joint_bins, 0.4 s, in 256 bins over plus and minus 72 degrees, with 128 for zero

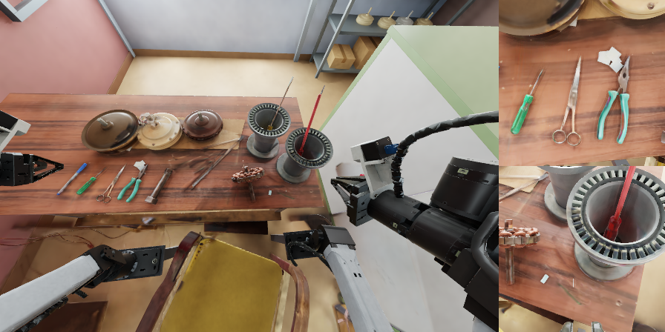R joints -10 32 63 -79 -18 -19, 139 -283 275, 68 18 -71, 26 -96 0, 13. L joints 35 73 73 -69 19 40, 253 419 224, 46 -8 -88, -15 -99 1, 39. Camera 53 -57 588, 41 -8 -91, -9 -99 5

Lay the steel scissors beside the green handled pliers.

128 128 128 128 128 128 31 128 128 128 128 128 128 110
